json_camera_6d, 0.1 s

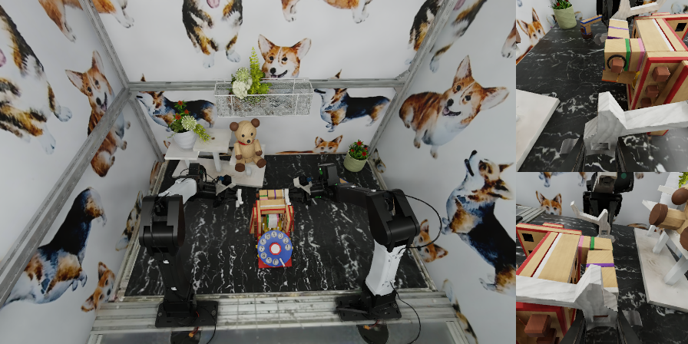R 120 93 900, -97 15 20, -3 -85 52, 26. L -92 98 911, 89 17 42, 13 80 -59, 26. Camera 884, 0 -65 -76
{"right": {"position": [0.120, 0.093, 0.900], "rotation": [-0.249, -0.497, -0.831, -0.028, -0.854, 0.519], "gripper": 0.026}, "left": {"position": [-0.092, 0.098, 0.911], "rotation": [0.432, -0.578, -0.693, 0.127, 0.799, -0.587], "gripper": 0.026}}

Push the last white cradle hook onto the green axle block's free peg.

{"right": {"position": [0.120, 0.093, 0.900], "rotation": [-0.249, -0.498, -0.831, -0.028, -0.854, 0.520], "gripper": 0.000}, "left": {"position": [-0.063, 0.082, 0.894], "rotation": [0.291, -0.570, -0.768, 0.060, 0.812, -0.580], "gripper": 0.000}}
